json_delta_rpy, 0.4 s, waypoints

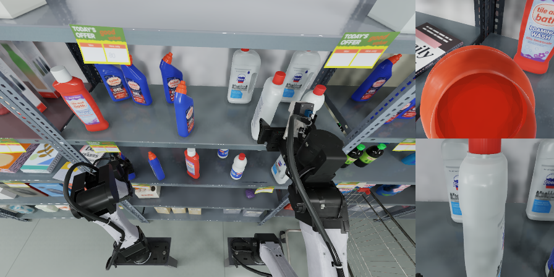R 281 -225 548, 99 2 -10, 2 -100 0, 92. L 389 416 136, 85 39 -37, 42 -91 0, 40. Camera -70 -11 898, 63 -2 -78, 0 -100 2

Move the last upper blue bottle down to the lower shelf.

{"right": {"position": {"x": -0.3, "y": 0.1, "z": 1.1}, "rotation": {"roll": -0.1, "pitch": 0.2, "yaw": -0.1}}, "left": {"position": {"x": 2.4, "y": 3.1, "z": 0.1}, "rotation": {"roll": 0.6, "pitch": -0.2, "yaw": 0.8}, "grip": 0.00}}
